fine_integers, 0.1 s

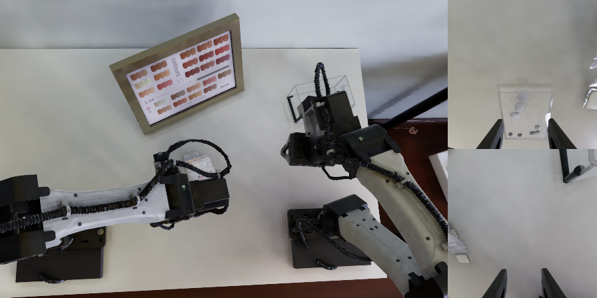R 161 -216 84, 14 30 -94, -2 -95 -30, 36. L 47 63 39, -2 10 -99, 23 -97 -10, 46. Camera 2 1 867, 21 -8 -97, -4 -100 7
16117,-21561,8417,-28299,636,-1944,3559,4670,6299,3850,-30215,-3468,103,4630

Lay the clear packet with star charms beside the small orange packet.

16115,-21561,8414,-28299,636,-1942,3600,7050,7223,4473,-31000,-4397,123,4054
